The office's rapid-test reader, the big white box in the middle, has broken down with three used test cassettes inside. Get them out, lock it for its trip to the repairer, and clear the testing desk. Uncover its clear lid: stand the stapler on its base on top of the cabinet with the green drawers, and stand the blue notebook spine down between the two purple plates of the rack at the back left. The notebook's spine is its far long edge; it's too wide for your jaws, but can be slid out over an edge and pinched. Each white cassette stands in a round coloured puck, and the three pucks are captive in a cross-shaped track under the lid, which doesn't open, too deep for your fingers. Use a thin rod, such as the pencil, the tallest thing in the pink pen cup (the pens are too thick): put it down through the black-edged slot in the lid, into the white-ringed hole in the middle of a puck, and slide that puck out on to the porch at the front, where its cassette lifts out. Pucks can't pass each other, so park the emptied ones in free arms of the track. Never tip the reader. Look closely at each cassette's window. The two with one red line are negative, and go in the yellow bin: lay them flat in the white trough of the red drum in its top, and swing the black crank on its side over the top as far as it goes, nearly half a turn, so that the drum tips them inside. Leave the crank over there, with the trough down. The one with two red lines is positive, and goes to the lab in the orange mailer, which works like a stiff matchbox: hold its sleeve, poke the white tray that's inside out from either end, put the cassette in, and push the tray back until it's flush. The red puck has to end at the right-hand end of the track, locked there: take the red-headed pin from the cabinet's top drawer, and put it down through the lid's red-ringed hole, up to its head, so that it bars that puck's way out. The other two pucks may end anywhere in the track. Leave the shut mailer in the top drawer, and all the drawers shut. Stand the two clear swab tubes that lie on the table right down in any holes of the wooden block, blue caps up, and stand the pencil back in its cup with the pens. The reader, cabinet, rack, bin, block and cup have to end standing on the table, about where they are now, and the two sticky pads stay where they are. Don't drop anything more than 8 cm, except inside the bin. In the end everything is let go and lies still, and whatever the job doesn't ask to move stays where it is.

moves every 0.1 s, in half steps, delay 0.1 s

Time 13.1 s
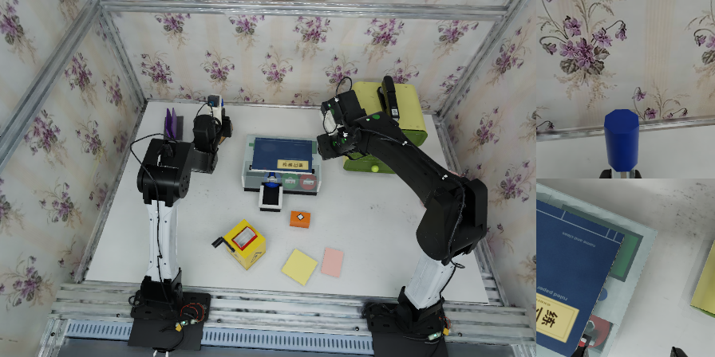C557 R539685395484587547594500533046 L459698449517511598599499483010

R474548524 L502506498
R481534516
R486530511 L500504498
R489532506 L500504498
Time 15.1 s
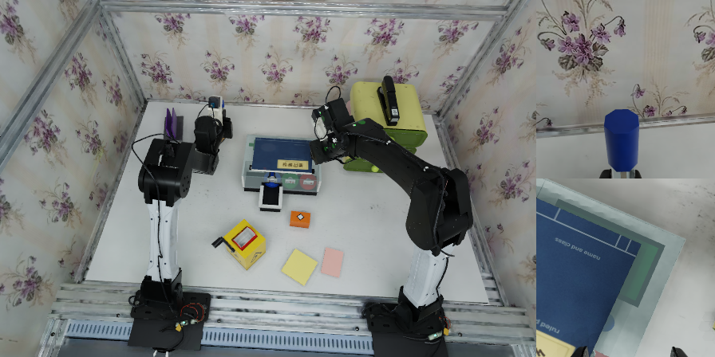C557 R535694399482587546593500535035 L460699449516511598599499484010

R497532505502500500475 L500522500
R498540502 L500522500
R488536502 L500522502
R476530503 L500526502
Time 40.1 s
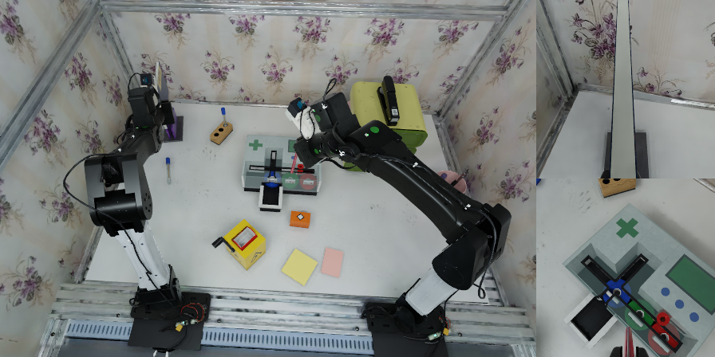C557 R513661379456573553577500564006 L412680437487539591599499514009

R464512534500508502495 L498550500494506499492
R473520528498508500495 L500552500492506500492
R473524528498506498495 L502552500492506500492
R475526526496506499495 L500554500491504498492
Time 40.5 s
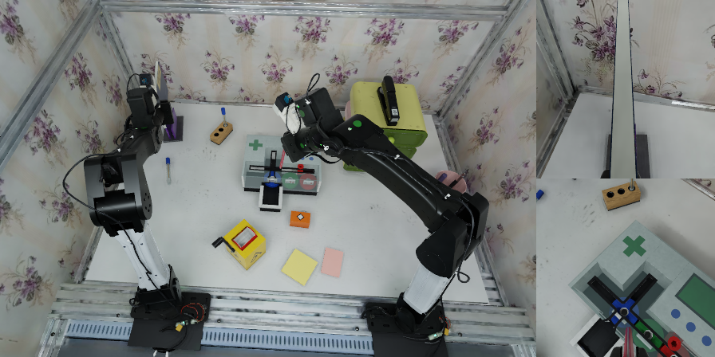C557 R507662383456572554578500563006 L412680437488539591599499514009

R480524522496504499495 L500554500491504498492
R485522517496504499495 L500554500491504498492
R489522515495504497495 L500550500491504498492
R489524515495504497495 L500540500494504499492
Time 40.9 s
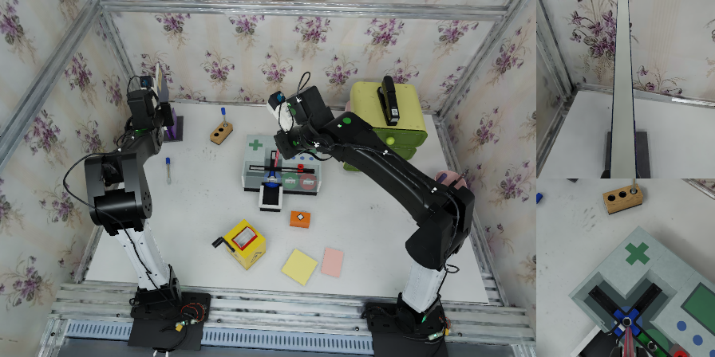C557 R503663386457573553578500563006 L412683437489540591599499513009

R487526515495504497495 L502520502
R490526512495504497495
R496524509495504497495 L501490504
R499520506497504496495 L500492502
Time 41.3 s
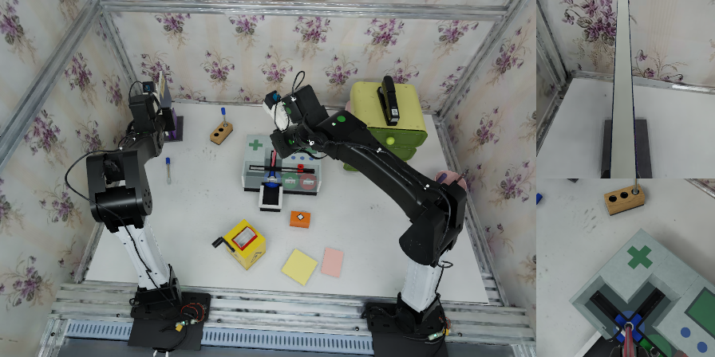C557 R501664387457573553578501563006 L412687436490542590599499511009

R499516506 L500494500
R499516506 L500496500
R499516506
R501514506
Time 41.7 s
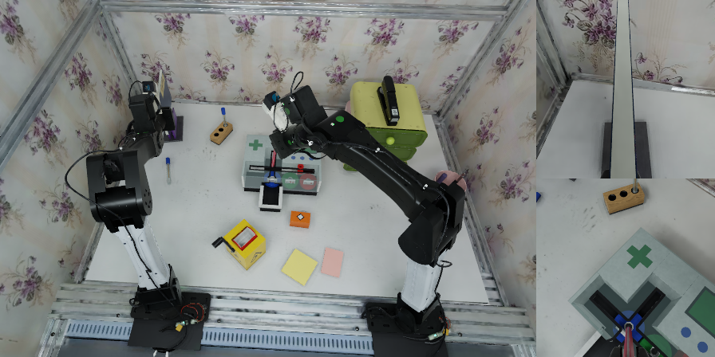C557 R501665387458574553578500563006 L412687437490542590599499511009

R501510504
R500504502
hold
hold
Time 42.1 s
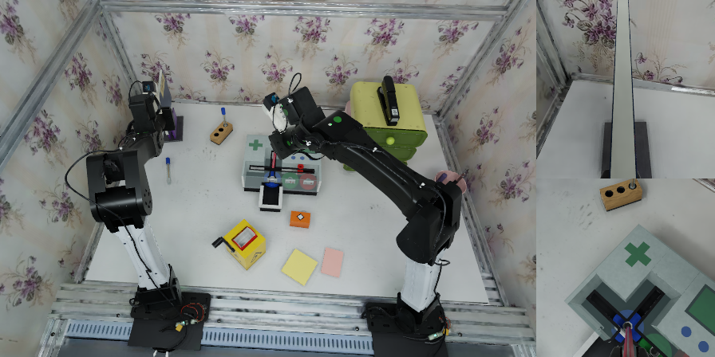C557 R501667388459574553579500562006 L412687437490542590599499511009

R496508503498500500495 L504506501
R495518503496500499495 L509512502
R489528508 L509526502
R486534513 L506540501
R488542511498500498495 L502558500
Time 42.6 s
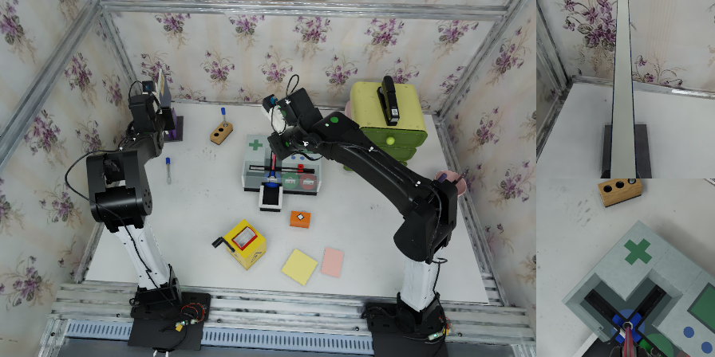C557 R501670389460576551579500561006 L412687437490540591599499511009

R489542508 L502564500
R493542504 L502556500
R494538501 L502540502
R494528501500498498495 L502528502
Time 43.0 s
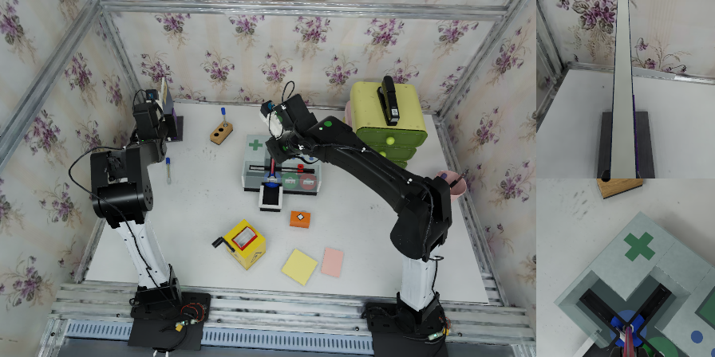C557 R500676389461577550579500561006 L412695436490542590599499511009

R496518501 L503526504
R498518500498498498495 L502530502
R498516500 L502536500
R498516500 L502538498
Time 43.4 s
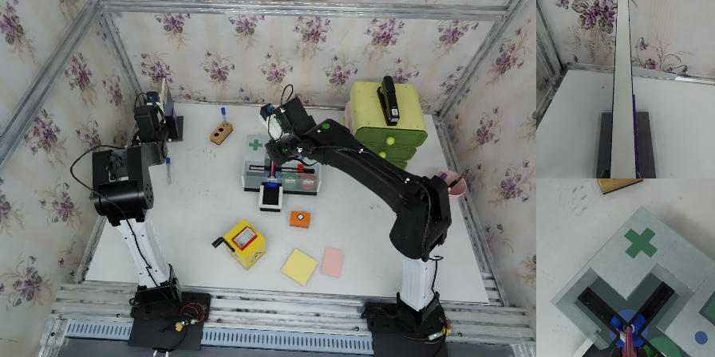C557 R500678389461578550579500561006 L412697437490541591599499511009

R498514498 L502536498
R500510498 L504532499
R500508498 L504526499
R500508498 L502522500
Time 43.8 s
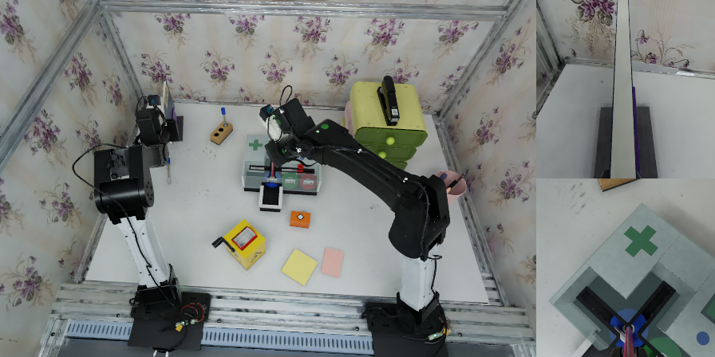C557 R500679389462578549579500561006 L412700437490541591599499511009

R500508498 L502518498
R500508498 L502518498
R500506498 L504520497
L504522497
